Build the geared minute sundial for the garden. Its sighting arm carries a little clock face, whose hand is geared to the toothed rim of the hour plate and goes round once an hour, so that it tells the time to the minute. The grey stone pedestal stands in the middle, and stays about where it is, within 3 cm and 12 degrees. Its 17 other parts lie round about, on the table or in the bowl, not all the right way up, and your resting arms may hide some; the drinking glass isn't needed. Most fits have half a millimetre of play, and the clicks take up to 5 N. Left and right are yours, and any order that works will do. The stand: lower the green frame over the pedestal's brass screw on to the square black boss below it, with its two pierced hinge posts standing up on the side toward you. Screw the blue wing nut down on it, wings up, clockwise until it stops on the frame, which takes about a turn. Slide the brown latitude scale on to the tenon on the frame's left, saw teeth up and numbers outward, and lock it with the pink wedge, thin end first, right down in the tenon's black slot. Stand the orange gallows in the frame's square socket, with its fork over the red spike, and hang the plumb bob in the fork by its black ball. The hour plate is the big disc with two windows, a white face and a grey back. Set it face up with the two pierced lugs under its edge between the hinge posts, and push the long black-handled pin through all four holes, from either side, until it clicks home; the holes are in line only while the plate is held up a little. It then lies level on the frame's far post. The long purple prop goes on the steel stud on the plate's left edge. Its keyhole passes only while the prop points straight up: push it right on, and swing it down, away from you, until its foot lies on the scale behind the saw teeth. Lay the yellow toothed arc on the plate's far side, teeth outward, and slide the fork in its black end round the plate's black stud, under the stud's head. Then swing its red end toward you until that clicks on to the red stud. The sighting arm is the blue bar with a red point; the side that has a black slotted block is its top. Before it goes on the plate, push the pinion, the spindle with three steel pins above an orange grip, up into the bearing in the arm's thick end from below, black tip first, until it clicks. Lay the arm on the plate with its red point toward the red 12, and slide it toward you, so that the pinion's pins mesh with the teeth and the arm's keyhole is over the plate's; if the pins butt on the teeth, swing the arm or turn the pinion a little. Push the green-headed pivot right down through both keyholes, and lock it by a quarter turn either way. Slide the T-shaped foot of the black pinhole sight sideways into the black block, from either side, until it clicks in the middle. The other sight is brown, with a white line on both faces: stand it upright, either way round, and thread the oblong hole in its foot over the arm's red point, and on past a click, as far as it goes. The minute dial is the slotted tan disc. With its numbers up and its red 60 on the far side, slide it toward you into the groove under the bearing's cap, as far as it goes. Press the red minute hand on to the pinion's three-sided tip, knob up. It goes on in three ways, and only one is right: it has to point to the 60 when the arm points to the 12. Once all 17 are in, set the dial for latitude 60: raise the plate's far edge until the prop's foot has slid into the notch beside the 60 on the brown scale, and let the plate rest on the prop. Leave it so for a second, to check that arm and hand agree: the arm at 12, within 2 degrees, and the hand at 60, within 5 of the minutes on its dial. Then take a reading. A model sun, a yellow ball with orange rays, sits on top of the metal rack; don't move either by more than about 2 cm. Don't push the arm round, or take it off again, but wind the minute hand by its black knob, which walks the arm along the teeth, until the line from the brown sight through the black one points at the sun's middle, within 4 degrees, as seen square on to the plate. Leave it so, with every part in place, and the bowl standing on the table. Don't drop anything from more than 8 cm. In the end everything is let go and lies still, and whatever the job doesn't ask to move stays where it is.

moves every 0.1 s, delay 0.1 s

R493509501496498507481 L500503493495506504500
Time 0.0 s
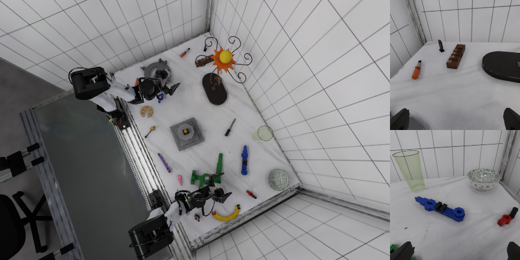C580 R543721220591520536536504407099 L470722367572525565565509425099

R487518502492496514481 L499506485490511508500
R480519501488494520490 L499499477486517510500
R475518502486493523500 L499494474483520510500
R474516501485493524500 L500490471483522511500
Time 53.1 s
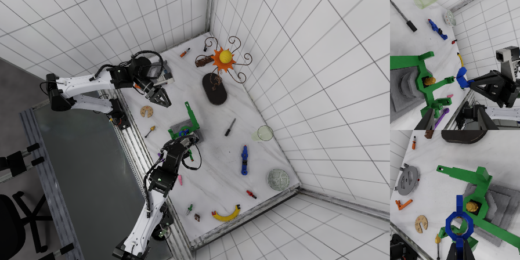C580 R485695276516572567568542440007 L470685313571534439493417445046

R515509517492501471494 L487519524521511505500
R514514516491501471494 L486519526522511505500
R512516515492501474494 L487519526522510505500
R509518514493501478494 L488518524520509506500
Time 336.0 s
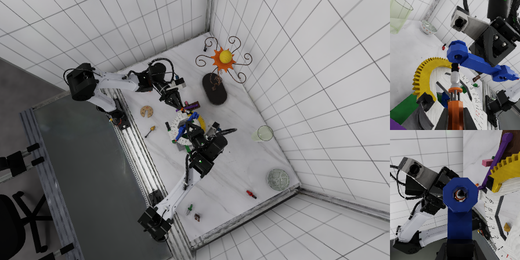C580 R493688291451533581511594468025 L484696311565512425449434445016

L499496499
L499496499
L499496499
L500497499
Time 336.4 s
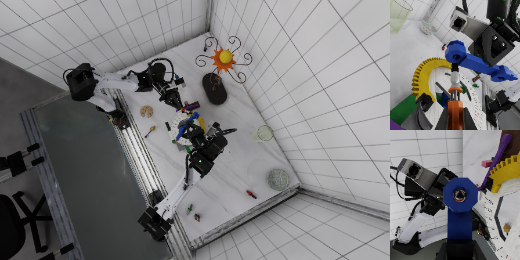C580 R493688291452534581512594468025 L484695311565512425448435445016

hold
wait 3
L502500500
L504500499501499500490
L505500498
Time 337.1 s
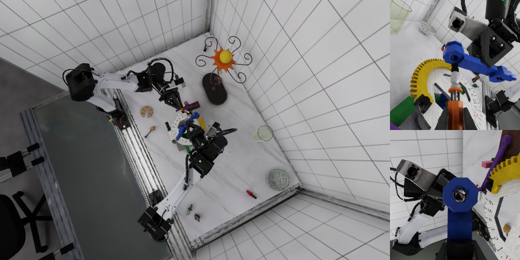C580 R493688291452534581512594468025 L484694310565512425448435445015

L505500497
L504501499
L503502500
L502502501
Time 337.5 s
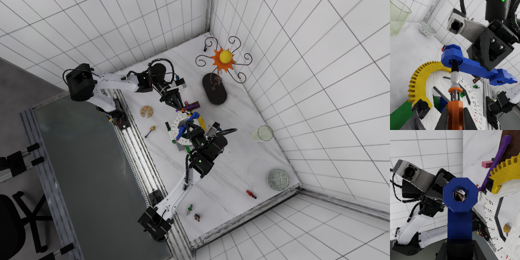C580 R493688291452534581512594468025 L485693310565512425448436444015

L501503501
L501503500
L501503500
L501503500
L501503501
L501503501
L501503501
L500503501
L500503501
L501503501
L501503501
L501503501
L501503501
L500503500
L500503501
L500503501
L500503500
L500503500
L500503501
L500503501
L500503501
L500503500
L500503500
L500503500
L500503500
L500503501
L500503500
L500503500
L500503500
L500503500
L500503501
L500502500
hold
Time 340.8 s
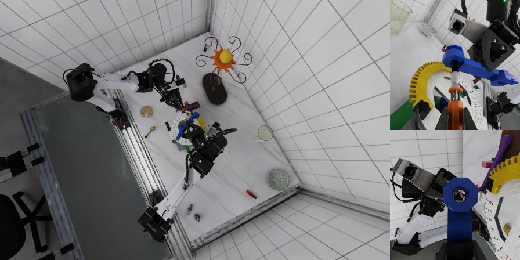C580 R493688291452534581512594468025 L485694310565513425448435444015

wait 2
L501501500
hold
L503501500
L504500500
L505499499
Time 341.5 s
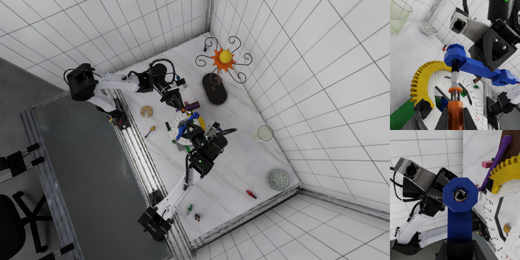C580 R493688291452534581512594468025 L486695310565513425449434444015

L505497498
L505495498
L505495498
L506494498
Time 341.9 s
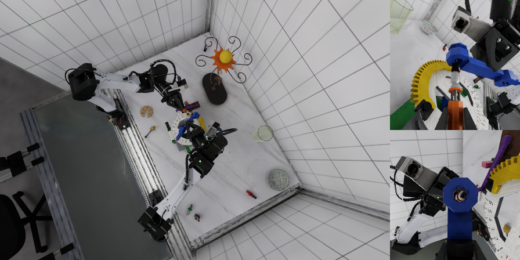C580 R494688291452534581512594468025 L486695309565513425450434444015

L507494498
L508493497500499498490
L509492496
R497500500 L509492497501499497490
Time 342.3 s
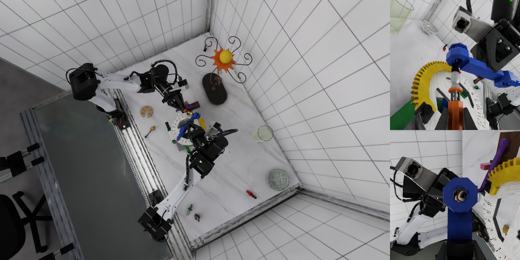C580 R495688291454534582512594468025 L488695309565514426451433445015

R496499500 L510491496501499496490
R495499500 L511490495501500496490
R494499500 L509490495501500496490
R489499500501496503490 L508488495502500495490
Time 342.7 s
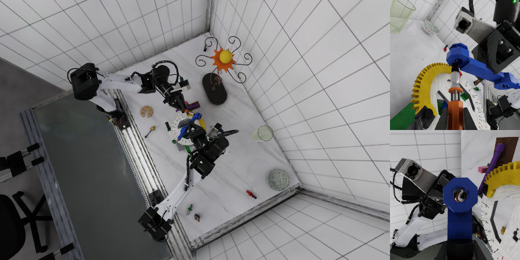C580 R496688291455535582512594467025 L489696308566514426452432445015

R484499500501495504490 L507487495502500494490
R483499500500494505490 L507487495503500493490
R479500500500493506490 L508485494503500493490
R476500500500492507490 L508484494503500492490
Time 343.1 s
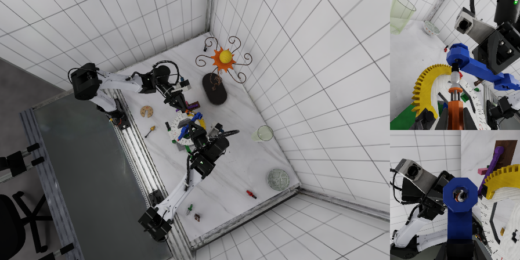C580 R497688291456535583513594468025 L490695309566514426452432444015

R475500499500491508490 L509483494503501492490
R472501499499490509490 L509482493503501491490
R469501499499489510490 L510481493504501490490
R467501499499489510490 L510480492504501490490
R468501499499489510490 L511480492503500490490
R500500500500500500490 L500500500500500500490
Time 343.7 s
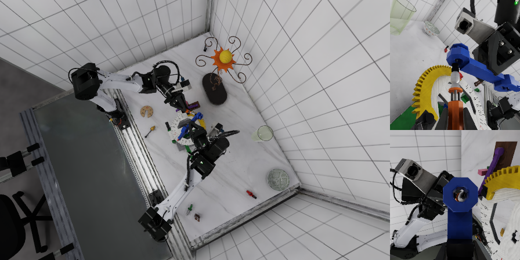C580 R497688291456535583513594468025 L490695308566514426452432444015

L500500500
hold
R498500500
L495501502501500499490
R498500500 L490502505501501498490
L492500506501503495490
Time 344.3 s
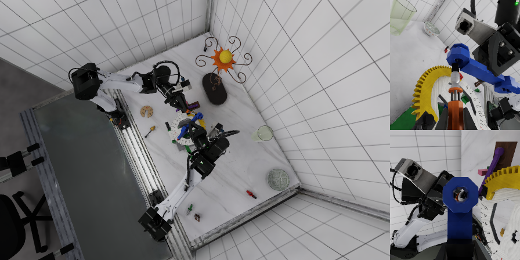C580 R497688291456535583513594468025 L490695308566514426452432444015

L493498505501506493490
L495496505501508492490
R503501499 L495497504501508493490
R503501499 L496496505501508492490
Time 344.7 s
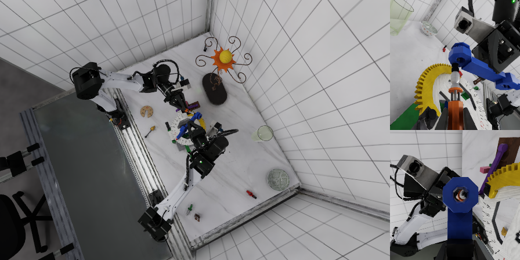C580 R495688291455534582513594468025 L489697310563512423448433447015

R503501499 L496493505502507490490
R503501499 L500494503502505492490
R503501499 L503494501502502494490
R503501499 L505494499502501496490
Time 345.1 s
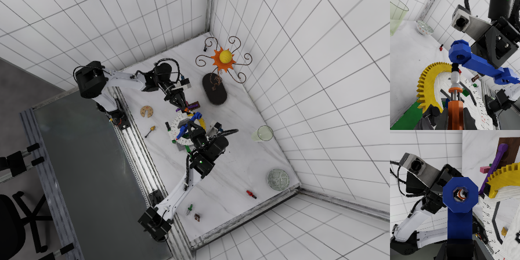C580 R495688291455534582513594468025 L489697311561510421444435449015

R503501499 L504494497501501496490
R502501500 L504495497501502497490
L503497496
L502496497
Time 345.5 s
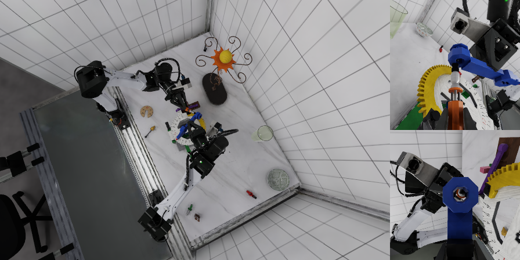C580 R495688291455534582513594468025 L490696311561509421443436449015

L501497498
L500497499
L500497499
L500497499
L500497499
L500497499
L500497499
L500497499
L500498499
L500499499
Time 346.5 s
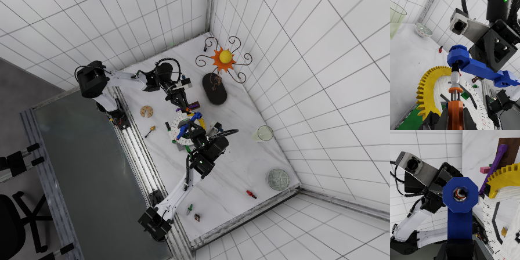C580 R496688291455534582513594468025 L490695311560509421442437449015

hold
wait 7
L494501502
L488502505
L489502506
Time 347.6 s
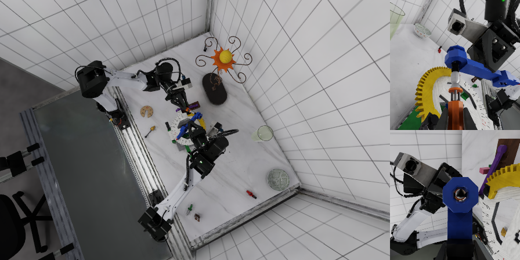C580 R496688291455534582514594468025 L490695310559509420440438449015

L490502505
L489499503499498501490
L486499501499498502490
L486499501499498502490
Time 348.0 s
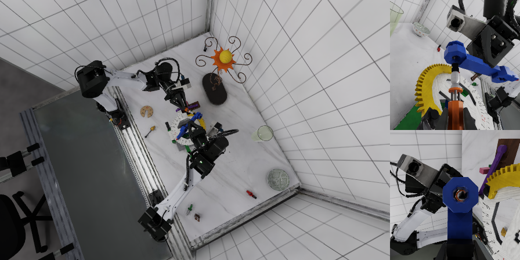C580 R496688291455534582514594468025 L488697310559509419441437450015

L493495502
L499495502500497500490
L502497502500497501490
L504496502500497500490
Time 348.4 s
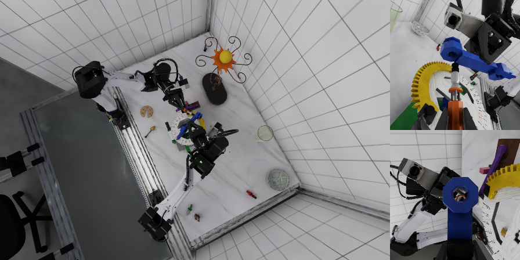C580 R496688291455534582514594468025 L487696310559509420440438449015

L506496502500497500490
L507496501
L506496501
L505497501
L505498503499497501490
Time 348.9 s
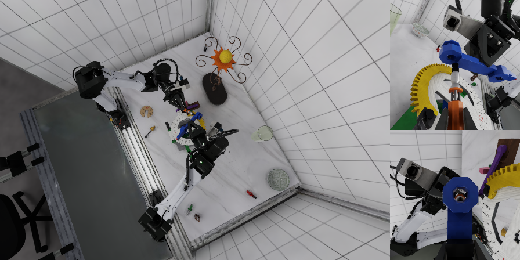C580 R496688291455534582513594468025 L488695310559508420440438449015

L504499503499497501490
L504499503499497501490
L503499503500497502490
L503500503500497502490
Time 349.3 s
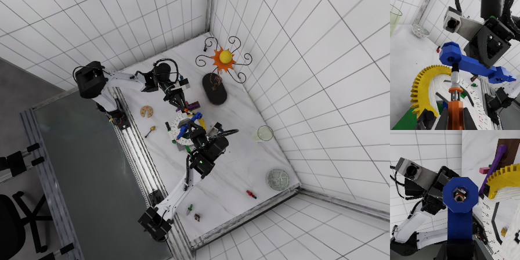C580 R496688291455534582513594468025 L488695310559508420440439449015

L503500503500497502490
L503500502
L503500502
L503500502
L502500503
L502499503
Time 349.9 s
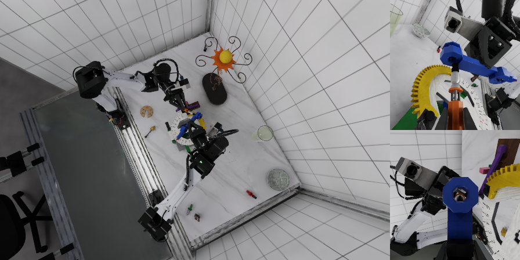C580 R496688291455534582513594468025 L489695310560508420440438449015

L502499502
L502499502
L502499502
L501499502
L501499502
L501499502
L501499502
L501499502
L501498502
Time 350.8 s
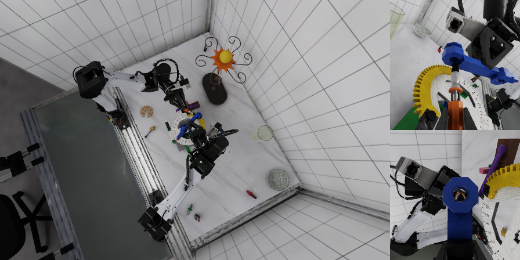C580 R496688291455535582513594468025 L489695310561509421441438448015

L501498501
L500497501
L500497501
L500497500
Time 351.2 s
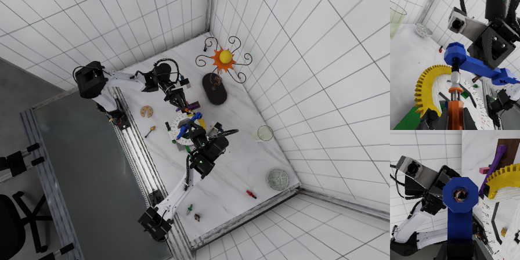C580 R496688291455535582513594468025 L489695310561509421442437448015

L500497501
L500496501
L500496501
L500496501
L500497501
L500497501
L500497501
L500498501
L499498500
L499498500
L499498501
L499498501
L499498501
L499498500
L499498500
L499498500
L499498500
L499498500
L499498500
L499498501
L499498500
L499498500
L499498500
hold
L499498500
L499498499
L499498499
L500498498499500499490
L501498498
